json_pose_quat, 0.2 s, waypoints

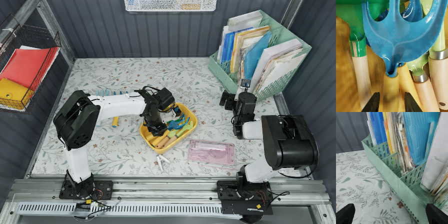R 385 -315 116, 94 -11 -32, -14 -99 -7, 90. L 242 28 38, 6 -13 -99, -88 -47 1, 31. Camera -196 -37 840, 56 3 -83, 1 -100 -3
{"right": {"position": [0.385, -0.315, 0.116], "rotation": [0.013, 0.808, -0.077, 0.584], "gripper": 0.090}, "left": {"position": [0.242, 0.028, 0.038], "rotation": [0.039, 0.854, -0.515, 0.059], "gripper": 0.031}}

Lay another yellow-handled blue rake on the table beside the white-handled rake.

{"left": {"position": [0.244, 0.029, 0.016], "rotation": [0.040, 0.852, -0.518, 0.063], "gripper": 0.032}}
